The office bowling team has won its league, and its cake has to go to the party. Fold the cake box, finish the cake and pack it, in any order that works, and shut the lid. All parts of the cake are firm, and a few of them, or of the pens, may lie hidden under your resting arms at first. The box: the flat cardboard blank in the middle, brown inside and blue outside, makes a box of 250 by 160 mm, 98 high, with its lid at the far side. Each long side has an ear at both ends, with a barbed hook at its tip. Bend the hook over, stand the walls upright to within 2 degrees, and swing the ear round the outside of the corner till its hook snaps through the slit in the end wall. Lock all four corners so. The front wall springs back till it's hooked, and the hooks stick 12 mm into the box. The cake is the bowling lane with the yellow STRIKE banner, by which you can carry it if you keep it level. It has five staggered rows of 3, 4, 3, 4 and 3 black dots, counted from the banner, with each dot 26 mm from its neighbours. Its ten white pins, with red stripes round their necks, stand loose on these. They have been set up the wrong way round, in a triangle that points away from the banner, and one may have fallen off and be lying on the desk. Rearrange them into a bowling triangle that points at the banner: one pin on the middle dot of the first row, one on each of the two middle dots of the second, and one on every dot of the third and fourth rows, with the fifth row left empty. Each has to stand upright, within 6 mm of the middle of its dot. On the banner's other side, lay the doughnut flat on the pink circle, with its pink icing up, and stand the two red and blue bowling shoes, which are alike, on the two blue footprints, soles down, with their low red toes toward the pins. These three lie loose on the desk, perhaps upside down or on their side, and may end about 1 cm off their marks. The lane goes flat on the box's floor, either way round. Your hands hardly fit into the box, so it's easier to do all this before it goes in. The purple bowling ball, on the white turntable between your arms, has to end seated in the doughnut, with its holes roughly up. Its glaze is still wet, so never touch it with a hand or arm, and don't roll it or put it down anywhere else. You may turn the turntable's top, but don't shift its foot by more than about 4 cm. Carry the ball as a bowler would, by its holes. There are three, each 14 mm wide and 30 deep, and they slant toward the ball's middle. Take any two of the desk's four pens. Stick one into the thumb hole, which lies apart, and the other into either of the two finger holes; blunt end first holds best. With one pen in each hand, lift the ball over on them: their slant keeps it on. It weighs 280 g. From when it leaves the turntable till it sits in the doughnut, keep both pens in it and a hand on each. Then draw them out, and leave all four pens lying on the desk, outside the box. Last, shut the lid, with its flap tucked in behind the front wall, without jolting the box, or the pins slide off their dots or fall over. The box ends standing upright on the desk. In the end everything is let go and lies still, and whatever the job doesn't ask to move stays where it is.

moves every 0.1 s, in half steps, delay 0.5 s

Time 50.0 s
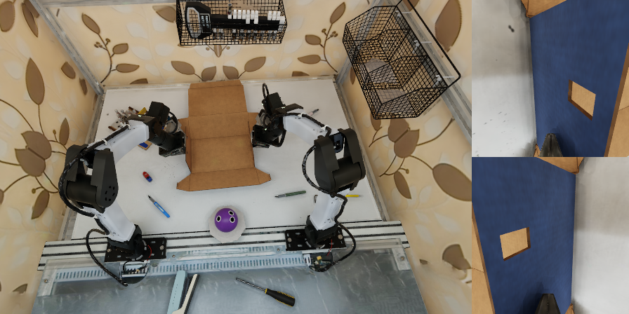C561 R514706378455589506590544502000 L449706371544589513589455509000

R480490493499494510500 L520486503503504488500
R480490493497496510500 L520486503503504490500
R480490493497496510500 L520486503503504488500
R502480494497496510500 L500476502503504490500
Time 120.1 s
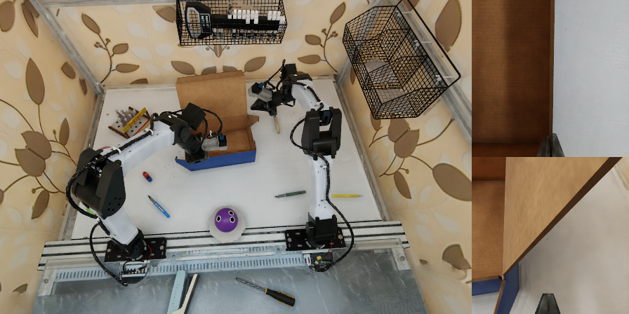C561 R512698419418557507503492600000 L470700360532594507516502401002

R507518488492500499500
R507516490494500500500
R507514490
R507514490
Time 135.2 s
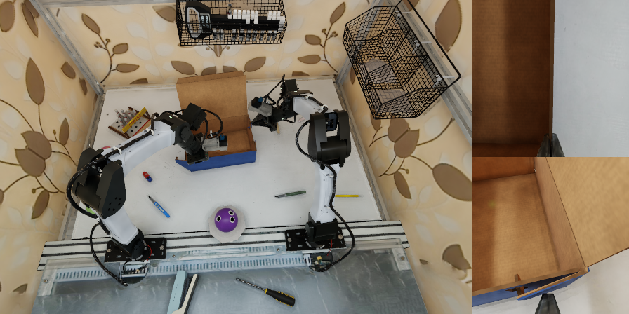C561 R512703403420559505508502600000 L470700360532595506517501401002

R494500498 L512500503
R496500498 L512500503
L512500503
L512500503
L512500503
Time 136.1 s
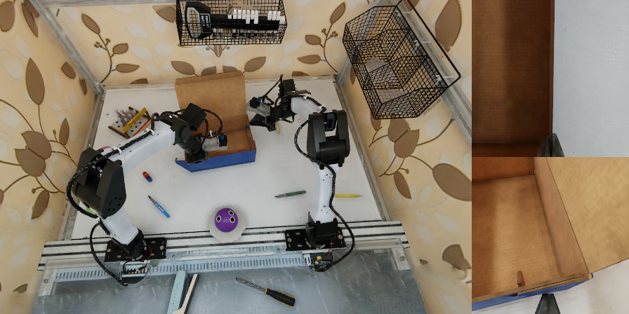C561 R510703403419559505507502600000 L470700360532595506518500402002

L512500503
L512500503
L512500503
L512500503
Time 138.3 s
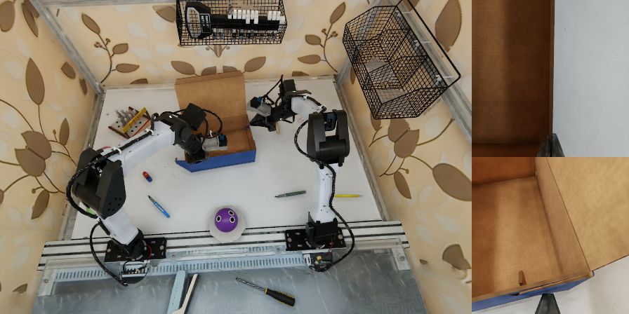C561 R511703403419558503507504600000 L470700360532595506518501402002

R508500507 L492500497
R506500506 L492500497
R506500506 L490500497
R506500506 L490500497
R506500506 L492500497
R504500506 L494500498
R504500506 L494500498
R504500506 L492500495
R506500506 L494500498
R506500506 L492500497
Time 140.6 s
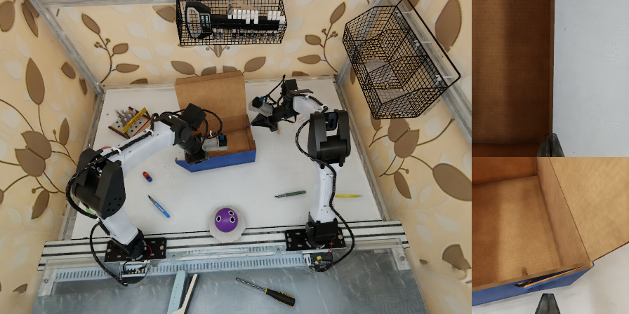C561 R513703403419558502506504600000 L470700360532595507518501402002

R520478503506500496500 L496500502498500506508
R520478503506502496500 L496498504500500506505
R518480505506502496500 L501484510506500502514
R512484503506502498500 L503476512508500501517
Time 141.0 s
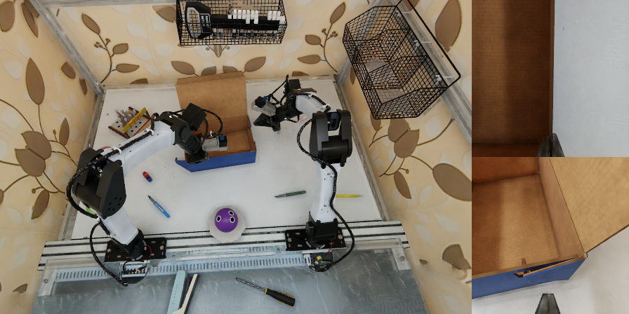C561 R515702402419558502506505600000 L470700360532595506517501401002

R508484503506502498500 L503476514508498501528
R508484505506502498500 L503476514508498501519
R508484505506502496500 L505476516508498499510
R508486505506502496500 L505476516508498499500
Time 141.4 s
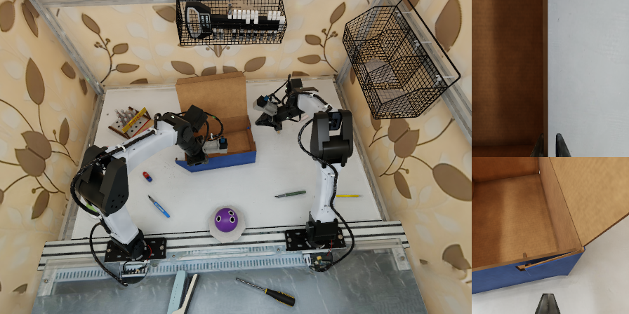C561 R517701402419558502506505600000 L469703358529596502516497401013

R510486505506502496500 L505476516508498499500
R510486505506502496500 L507476516508498499500
R510486505506502496500 L507476516508498499500
R508486505506502496500 L507476518510498499500
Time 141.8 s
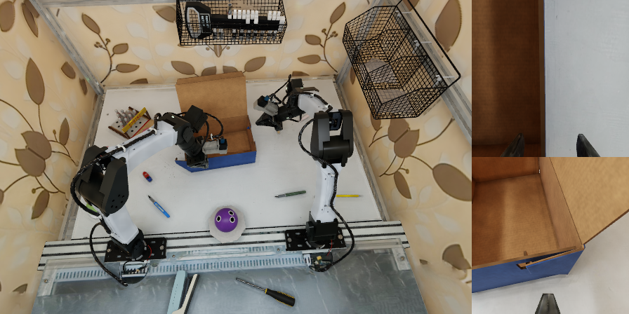C561 R517701402419558502506505600000 L469703358528596501515496401044

R508486505506502496500 L507476518510498499500
R508486505506502496500 L507476516510498499500
R508486505506502496500 L507476518510498499500
R508486505506502496500 L507476518510498499500
R508486505504502496500 L505476518508498499500
R506486504 L505476518508498499500
R506488502 L505476518510498499500
R504492502 L507474518510498499500
R504492502 L507474518510498499500
R504492502 L507474518510498499500
R504492502 L507474518510498499500
R504492502 L507474518510498499500
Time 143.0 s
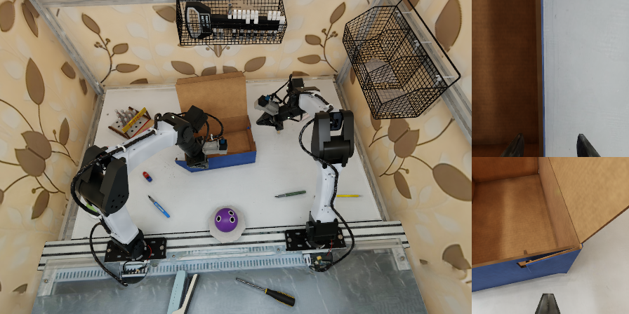C561 R517701402419558502506504600000 L468703358528596501515496401045

R504492502 L507476518508498497500
R504492502 L505480514506498496500
R504494502 L501488508
R504496502 L500490504
L500490504
R502504502 L500490504
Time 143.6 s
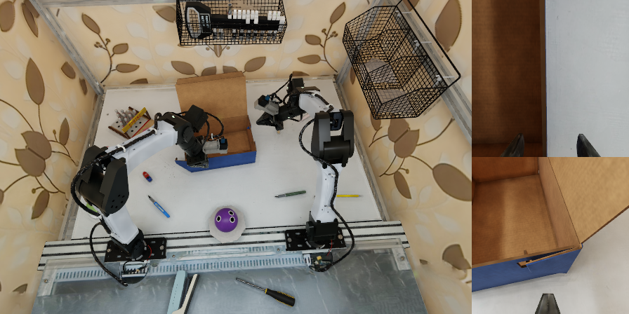C561 R517700402419558502506504600000 L469702359528596502515498401045

R502504502 L500490504
R502504502 L500490504
R502504502 L500490504
R502504502 L500492504
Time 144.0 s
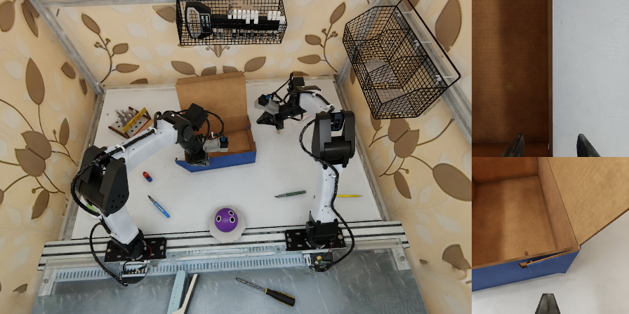C561 R518699402419558503506503600000 L469701359528596503515499401045

L500492504
L502492502
L502492502
L502492502
L500492502
R495478488500498496514 L500464502
R489454477501498490507 L500438502
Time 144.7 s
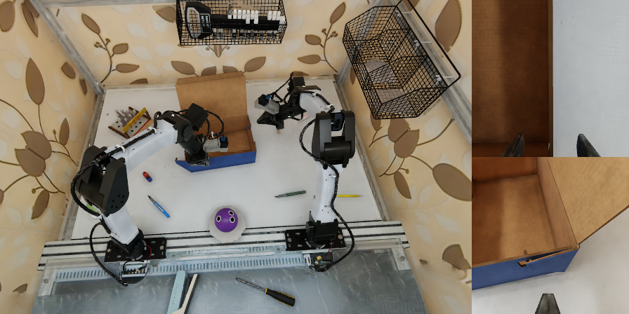C561 R518699403419559504506503600000 L469701359528596503515499401045

R477448452503494478509 L489420515504498494500
R468446432506492470500 L474420522503496490500
R464464432504490472500 L469444518501496490500
R469490428496494470509 L460462527499498484488
R480512433490498469509 L460474535499500478488
R485518431488498465505 L457474551502500470493
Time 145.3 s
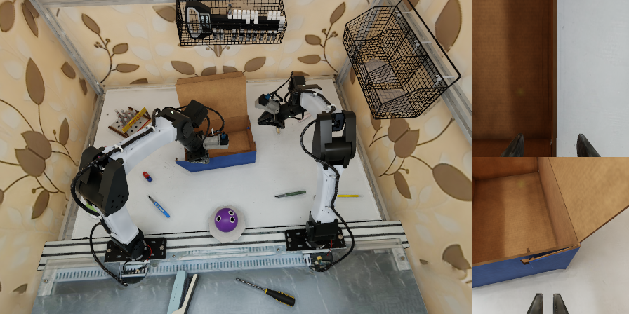C561 R519697402421562504507502600009 L470696361529595505515501401045

R486514443492498473500 L471478542504502474500
R486504445494498474509 L479488545504504472491
R486502441496500472509 L481498551504506472491
R482500433496498468505 L472502566506504468495
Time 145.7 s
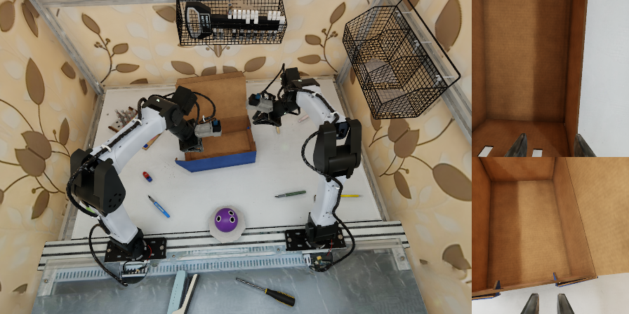C561 R513686393429571505500493600018 L464687367533594509520503402037

R484504443494498474500 L476506559506504472500
R486504441494500474509 L478506559506504470492
R488506441492500469508 L478502563508506468492
R482500433494498468500 L473500574510504465495
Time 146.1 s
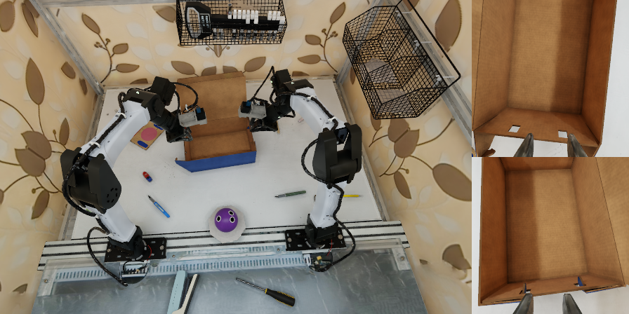C561 R510685385439579502497494600027 L456682374542590513525503403027

R484496443496498474500 L476502561508502470500
R483496455498500476508 L476508557508502468492
R480502465500502474508 L476512559506502466492
R472506462500500472500 L470516566507502460500
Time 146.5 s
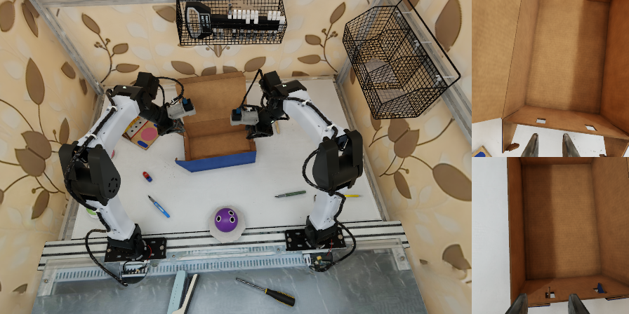C561 R506683377449586501492495600035 L448683383551584516528502404019

R476528466495500478500 L472544554507498460492
R489550479493504484500 L486564533506498462493
R501566492491506487500 L505574514506500464500
R502566496491506489500 L513562509504502470500
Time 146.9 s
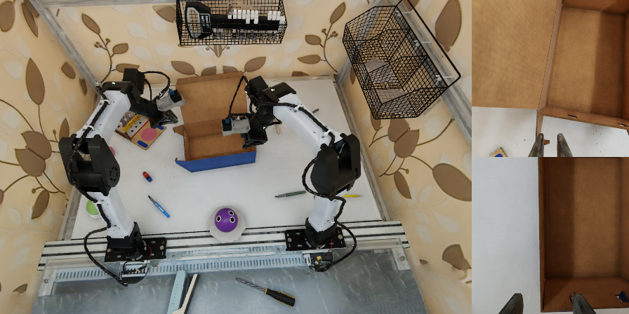C561 R502682368461592498488497599043 L441683392560577520531501405010

R500550506496504494500 L513556509502502476500
R499538516500504494500 L510550507501502482500
R499534518502504494500 L506550500499500486500
R499534514502502494500 L504552496495500488500
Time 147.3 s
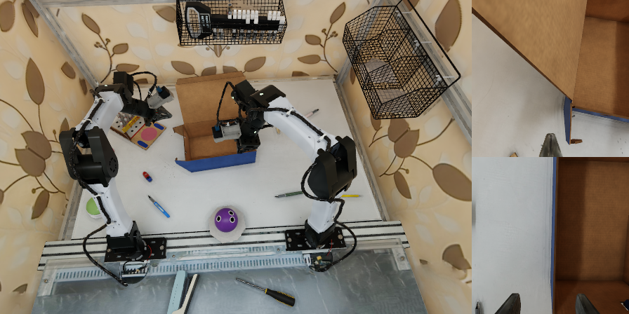C561 R498682363468595498485497599045 L435689400569568525535499406000

R499534514 L504550496493500487500
R499534512 L504546494493500489500
R501534508498502496500 L508536497497502488500
R502534506496502496500 L512526499503504488500
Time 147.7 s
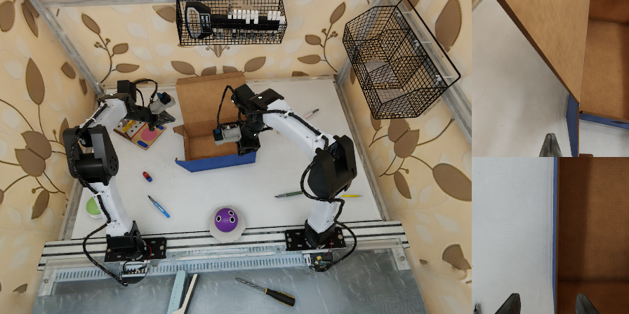C561 R499685363469595498486497599045 L436695401573563526535499406000

R500534504496502494500 L516520503507506488500
R500532502496502494500 L516520501505506488500
R500532502496502494500 L514520497501506490500
R500532502496502496500 L513520493499506490500
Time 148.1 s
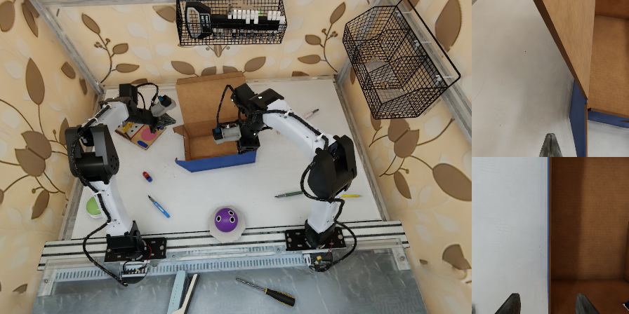C561 R499685365469595501486495599045 L436699402573562527535499406000

R500532502494502496500 L513522491497506490500
R498532500494500496500 L513522491497506490500
R500530500494500496500 L511522491497506490500
R500530500494502496500 L511522491497504490500
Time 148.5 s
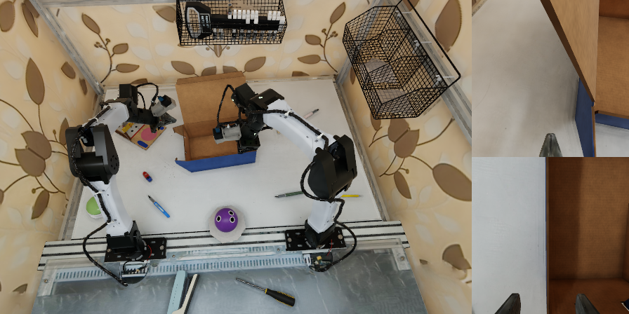C561 R499685365470595502487494599045 L436699403574561529535503406000

R500530500494502496500 L511524491497504490500
R500530500494502496500 L513524491497506490500
R500532500494500496500 L513524489495506490500
R500530500494500496500 L513524489495506490500
R500532500494502496500 L511524489495504490500
R500530500494502496500 L511524489495504492500
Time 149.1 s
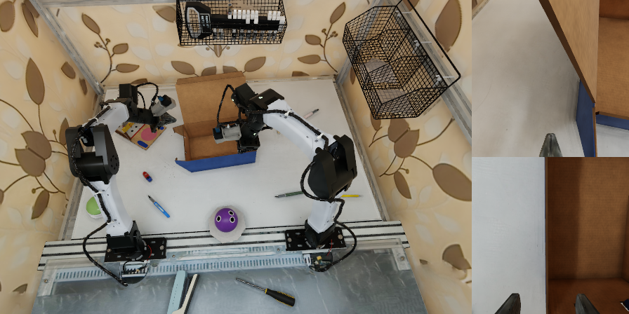C561 R499685365469595502487494599045 L436699404574560530535503406000

R500530500494502496500 L511524489495504492500
R500520500496500496500 L511524489495504492500
R500510500498500498500 L511524489495504492500
R500510500 L511524489495504492500
R500510500 L509522491495504492500
R500510500 L509520493497504492500
R498510500 L509518493497504492500
R498512502 L509516493497504492500
R498514502 L509516493496504494500
R498516502 L509516493496504494500
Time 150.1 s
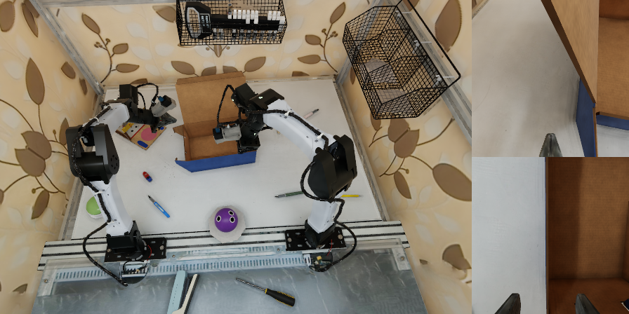C561 R499686365470595502487494599045 L436699403574560529535503406000

R498516502 L509516493496504494500
R498518502 L507516492496504494500
R498520502496502498500 L507516492496504494500
R498522502 L507516492496504494500
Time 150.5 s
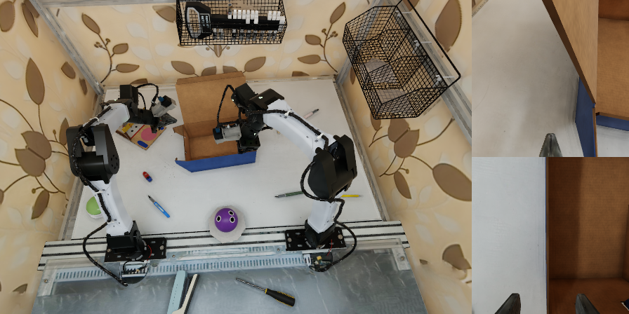C561 R499686365470595502487494599045 L436700403575560529534502406000

R498524502 L509516493496504494500
R498526502 L509514493496504494500
R498528502 L507514492498502494500
R498528500494500496500 L504510494
R500532500494500496500 L504508494
R500530500494502496500 L506506494
R500530500494502496500 L506506494
R500530500494502496500 L506506494
R500530500494500496500 L504506494
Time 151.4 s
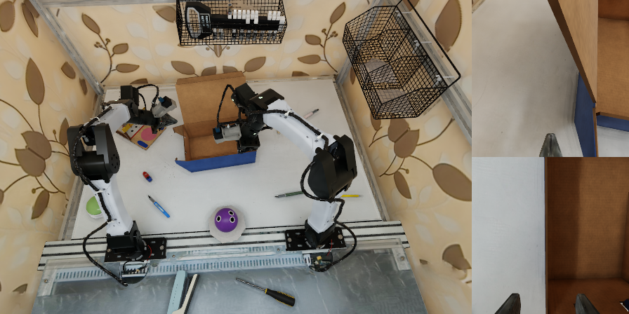C561 R499686365469595502487494599045 L437701403576559528534501406000

R500530500494500496500 L504504494
R500530500494502496500 L504504496
R500530500494502496500 L504502496
R500530500494502496500 L502502496
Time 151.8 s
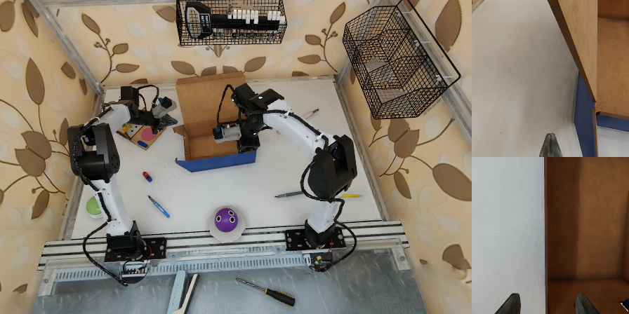C561 R499686365469595502487494599045 L437701403576559528534501406000

R500530500494500496500 L502504496
R500530500494502496500 L502504496
R500530500494502496500 L504504496
R500530500494502496500 L504504496
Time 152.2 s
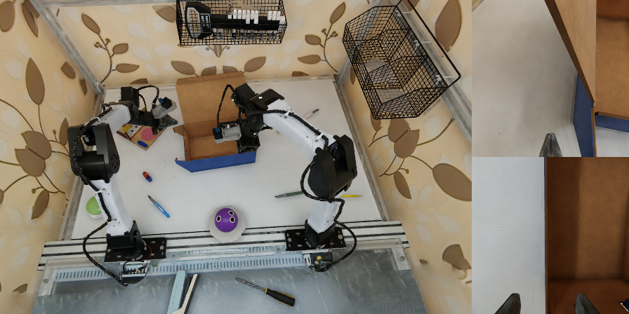C561 R499686365469595502487494599045 L437701403576558528534501406000

R500530500494502496500 L502504496
R500530500494500496500 L502504496
R500528500494500496500 L502504496
R500522500 L502504496
R500514500 L502504496
R500510500 L502502496
R500510500 L502504496
R500510498 L502504498
R500510500 L502502498
R500510500
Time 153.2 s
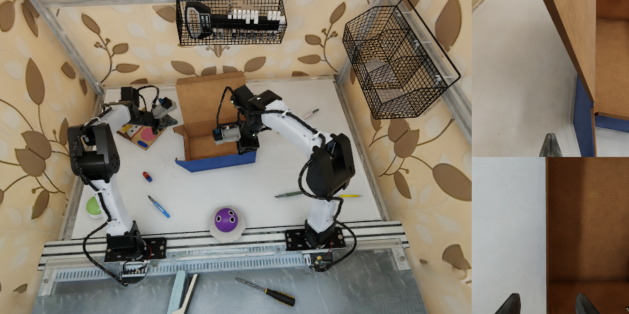C561 R499688365471596500487496599045 L437701403576558528534501406000

R500510498
R500510500
R500512498
R500510498
R500512500
R502526498490500495500 L500504498
R502542498482500495500 L500504498
R502556498482500495500
R500552498486498497500
R496536496492498501500
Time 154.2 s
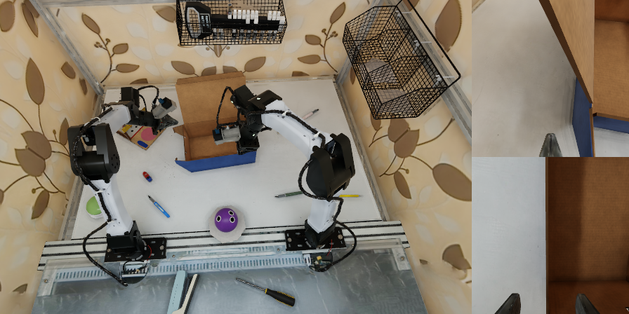C561 R499688365471596500487495599045 L437701403577558528533501406000

R492530493494496504500
R492530495496496506500
R492530495496496504500
R492530493494498504500
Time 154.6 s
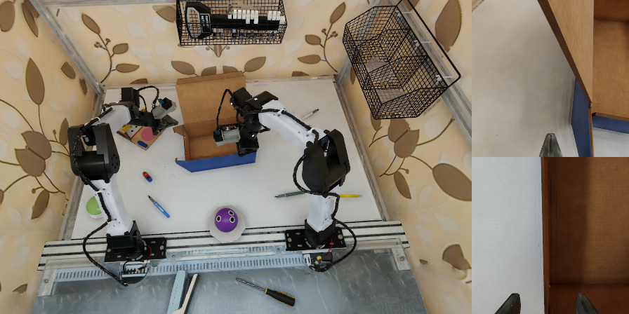C561 R500694366474597496488501599045 L437701402577557528533501406000

R492522495496498504500
R492522495496498504500
R494524494494498504500
R494524494494498504500
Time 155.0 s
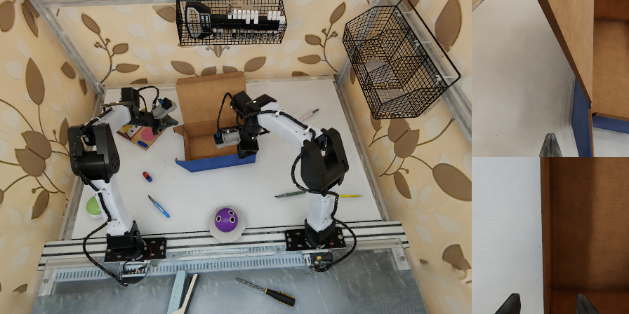C561 R500698366475597495488502599045 L437701402577557528533501406000

R495520492494498504500
R495516492494498504500
R495512492494498504500
R495510492494498504500
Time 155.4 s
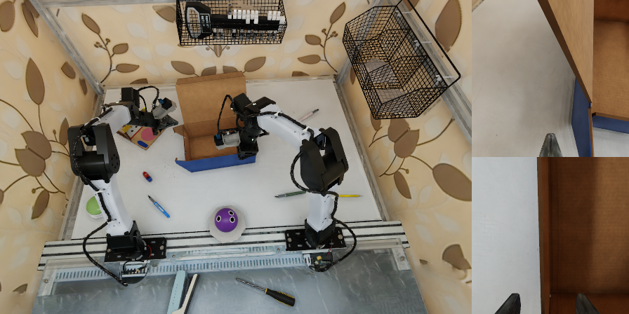C561 R500700366474596495488502599045 L437701402577557528533501406000

R495510492494498502500
R497510492494498502500
R498506494
R498504496
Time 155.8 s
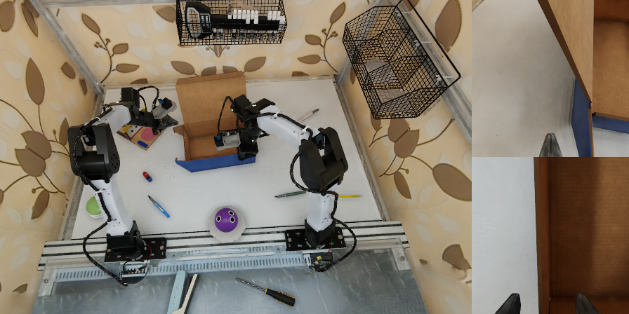C561 R500702367474596495488502599045 L437701402577557528533501406000

R498502496
R498502496
R498502496
R498502496
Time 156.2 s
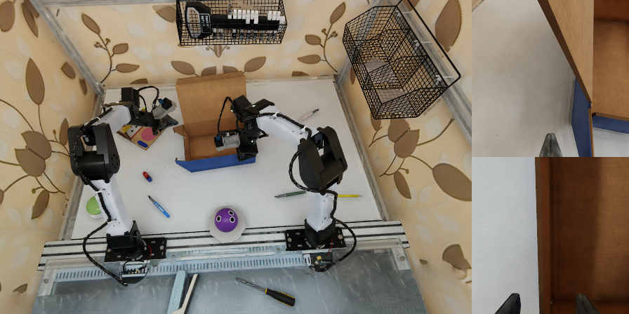C561 R499702366473596494488503599045 L437701402577557528533501406000

R498502496
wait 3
R500502500500498500460
R500502500500498500460
R500502500500500500477
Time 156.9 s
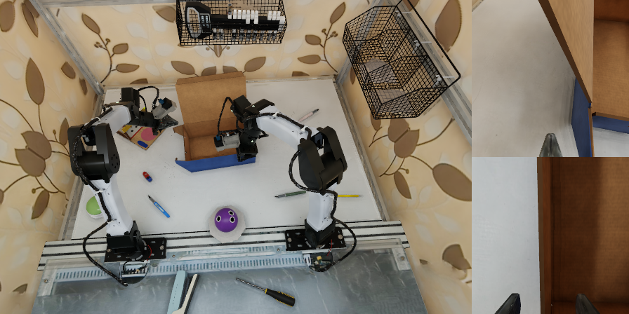C561 R499702366473596493487504599045 L437702402577557528533501406000

hold
R502502498
R502502498
R502502498
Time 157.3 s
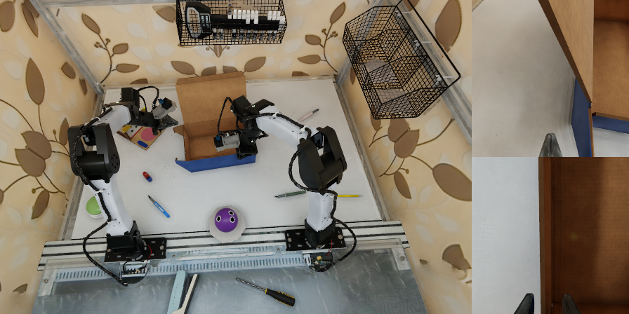C561 R499703366472596493486503599013 L437702402577557528533501406000

R502502498
R502502498
R502500498
R502500496
R502502498
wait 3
R502502498
R502500498
hold
R502502496
L501500492
R502502498 L499498484
R502500498 L499496478
L499484478
L501472478508502501500
L501462478510502501500
